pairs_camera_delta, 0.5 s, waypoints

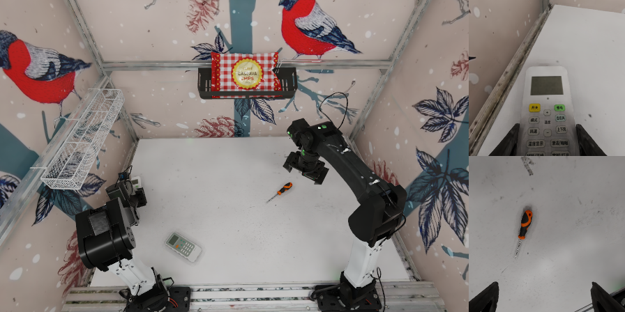R 250 72 836, 10 53 84, 83 42 -36, 92. L -418 153 957, -25 -22 94, 96 -21 21, 55. Camera 884, 0 -64 -77

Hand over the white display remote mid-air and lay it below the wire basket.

R: position x=+0 y=+0 z=+0 rotation rx=-0.1 ry=+0.3 rz=+0.1 grip=+1 | L: position x=-3 y=+23 z=+29 rotation rx=+1.6 ry=+0.8 rz=+0.9 grip=-41
